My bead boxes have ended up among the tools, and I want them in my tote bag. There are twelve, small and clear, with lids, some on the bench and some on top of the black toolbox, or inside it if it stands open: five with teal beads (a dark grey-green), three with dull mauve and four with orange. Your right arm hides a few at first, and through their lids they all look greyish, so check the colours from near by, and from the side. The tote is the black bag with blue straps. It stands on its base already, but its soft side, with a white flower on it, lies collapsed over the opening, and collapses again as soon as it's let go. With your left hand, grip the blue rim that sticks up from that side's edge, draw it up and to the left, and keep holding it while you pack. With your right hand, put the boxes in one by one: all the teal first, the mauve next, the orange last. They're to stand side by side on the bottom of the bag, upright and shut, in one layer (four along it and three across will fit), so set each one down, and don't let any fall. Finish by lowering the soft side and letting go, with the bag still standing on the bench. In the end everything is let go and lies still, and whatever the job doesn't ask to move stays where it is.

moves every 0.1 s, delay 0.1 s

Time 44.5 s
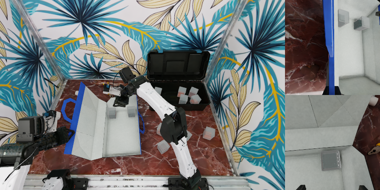C551 R461673375438578511505491599062 L420662324534573560588453507005

R541512494493513488524
R544515491493513488524
R551516488493513487513
R542509493496511489500
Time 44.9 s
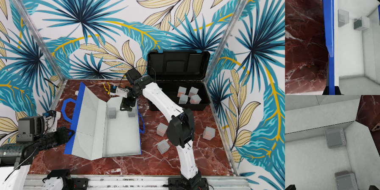C551 R473674371447584511515496599086 L420662324534573560588453507005

R540509493496510490500
R542514491495510489500
R548521487493511488500
R541518491494510489500
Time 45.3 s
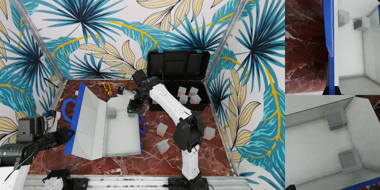C551 R484675368453588512523498597086 L420662324534573560588453507005

R541516491495510489500
R542516490495510489500
R549519486494511488500
R542515489494509489500
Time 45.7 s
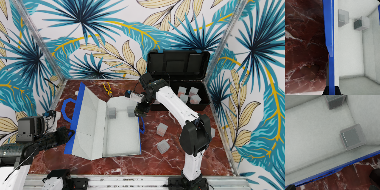C551 R496678364461591512530501595086 L420662324534573560588453507005

R542515489494509489500
R542516488494509488500
R549520483492510487500
R542516486494508489500
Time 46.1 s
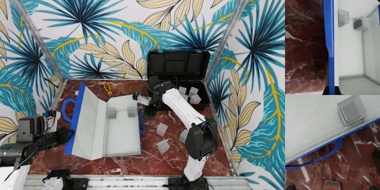C551 R505680361467594511537502593086 L420662324534573560588453507005

R542515486494508489500
R544516485493508488500
R549518483492509487500
R542516485493508488500
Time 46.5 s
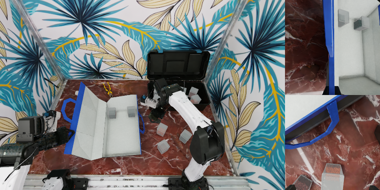C551 R518683356476597509546503589086 L420662324534573560588453507005

R542516484493507488500
R544516482493507488500
R550517480491508487500
R543515483492506488500
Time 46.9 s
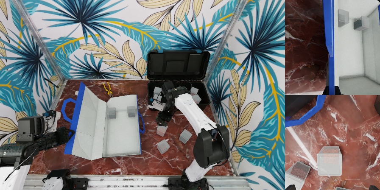C551 R529686353483598507554503584086 L420662324534573560588453507005

R542514482492505488500
R543516480492505488500
R548516478491506488500
R541513481492505489500
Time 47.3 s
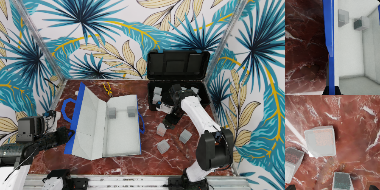C551 R541689349491600504561502580086 L420662323534573560588453507005

R536512483492504489500
R532511483492503490500
R531511483492503491500
R528510483492502492500
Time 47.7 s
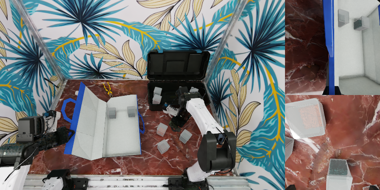C551 R550691346497600501566501576086 L420662323534573560588453507005

R524509484492501492500
R520508485493501493500
R518508486493501494500
R518507486493501494500
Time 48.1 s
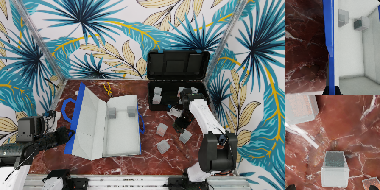C551 R555692344501600499568500574086 L420662323534573560588453507005

R517507487493501494500
R517507486493501494500
R515507487493500495500
R512506488493500495500
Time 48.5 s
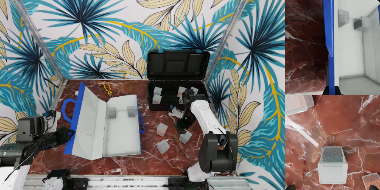C551 R558693343503600498569499572086 L420662323534573560588453507005

R510505489494499496500
R508505489494499496500
R508505489494499496500
R508505490494499496500
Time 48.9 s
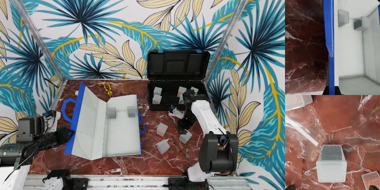C551 R559693343504600498569499572086 L420662323534573560588453507005

R507504491494500497500
R505503493495500498500
R502503495496500499500
R500503498
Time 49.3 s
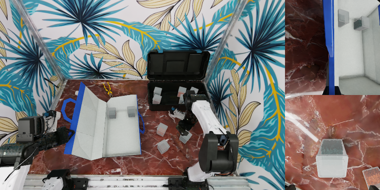C551 R561693341506600495569500573086 L420662323534573560588453507005

R499503499
R499503500
hold
hold
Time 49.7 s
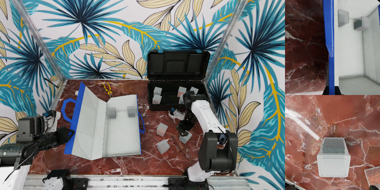C551 R561694340507599492569501573086 L420662323534573560588453507005

hold
R500505504502500500500
R501509507504500500500
R502517507504500500500
R503522507504500500500
R503525507504500500500
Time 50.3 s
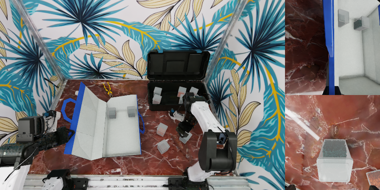C551 R561698340507599492569501573086 L420662323534573560588453507005

R503526507504500500500
R503524508504500500500
R502521508504500500500
R502516508503501500500
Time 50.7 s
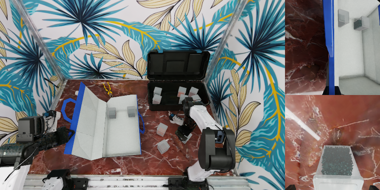C551 R561705338507599491569502573086 L420662323534573560588453507005

R502512507503501500500
R502507506503501500492
R501505504503500500492
R501503505502500500484
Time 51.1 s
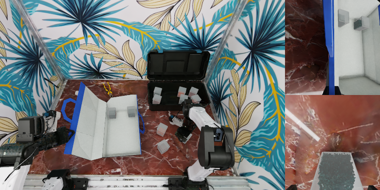C551 R562710338507599491569502573081 L420662323534573560588453507005

R501502505502500500488
R501501505502500500493
R501500505
R501500505
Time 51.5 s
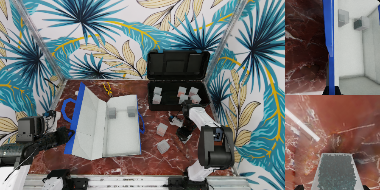C551 R562711338507599491569502573067 L420662323534573560588453507005

R501499505
R501499504502501500474
R501499503502501500474
R500499502501500500487
R500499502501500500491
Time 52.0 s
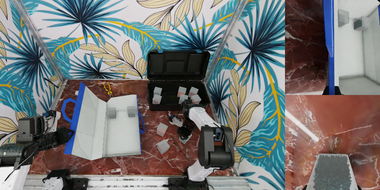C551 R562711339507599492569502573050 L420662323534573560588453507005

R500499502501500500491
R500499502501500500491
R500489502
R500480502
R499457503502494500490
R498437503503488501490
R483430501505482502490
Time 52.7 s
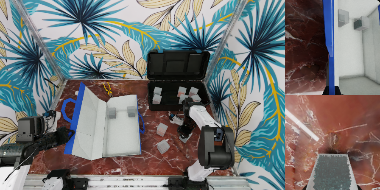C551 R562706341507599492567501574050 L420662323534573560588453507005

R467432495505479503490
R456450489503480503490
R452465488502484504490
R454473490502489504490
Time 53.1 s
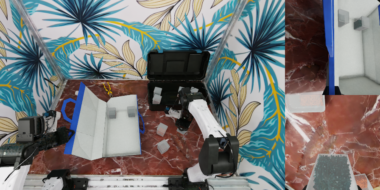C551 R553688343506600501551496586050 L420662323534573560588453507005

R466478493503494504490
R465476497505495505490
R463475498505496506490
R455472498506494506490
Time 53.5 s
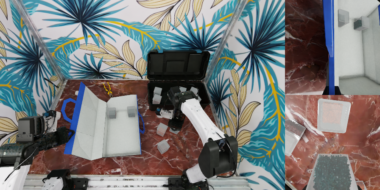C551 R543684342505600503541495591050 L420662323534573560588453507005

R462476499505496506490
R463479498504496505490
R462480498504496505490
R455478499505494505490
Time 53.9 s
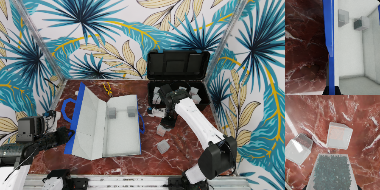C551 R531678342500600509533492594050 L420662323534573560588453507005

R464480500504495505490
R465480501504496505490
R464480501504496504490
R455478499505494505490
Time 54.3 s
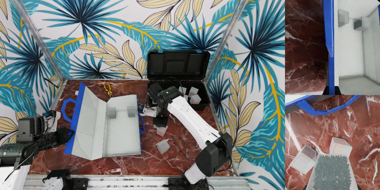C551 R520673343497599512526489596050 L420662323534573560588453507005

R463480499505495504490
R466480500505496504490
R465479501505496504490
R458477501506494505490
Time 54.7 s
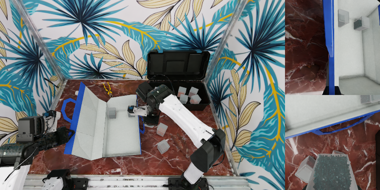C551 R508669343493599515518486597050 L420662323534573560588453507005

R465480500505495504490
R466481500505495504490
R464480500505494504490
R457478501506493504490
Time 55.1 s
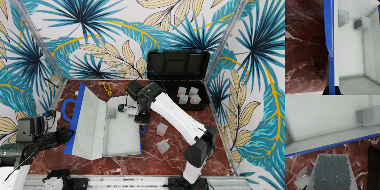C551 R497665344489598519511483598050 L420662323534573560588453507005

R467482499505495504490
R476502498500495498490
R485519498496495493490
R484526499494494491490
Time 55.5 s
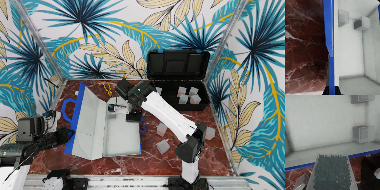C551 R487663344487597519504481598050 L420662323534573560588453507005

R487527498494494492490
R492519496496494494490
R496511496497495496490
R497509496498496497490
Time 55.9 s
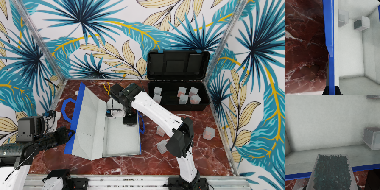C551 R484673345496599511498488599050 L420662323534573560588453507005

R497511496497496496490
R497511496498497497490
R498510495498497497490
R498508495498498497490
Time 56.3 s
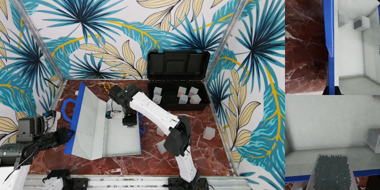C551 R484677345499600509496491599050 L420662323534573560588453507005

R497508496498498497490
R497509496498497497490
R496506497499498498490
R497501496
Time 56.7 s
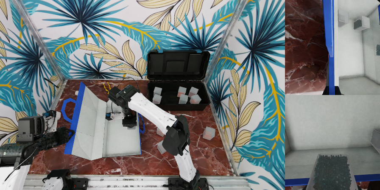C551 R484680345502600507494494600050 L420662323534573560588453507005

R497500496
R497499496
R497499496
R497499496
R497499497
R498499498
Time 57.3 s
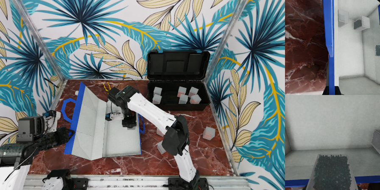C551 R483680344502600507493494600050 L420662323534573560588453507005

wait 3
R500505501
R500510502499500499490
R500521503497500497490
R501530505496500496490
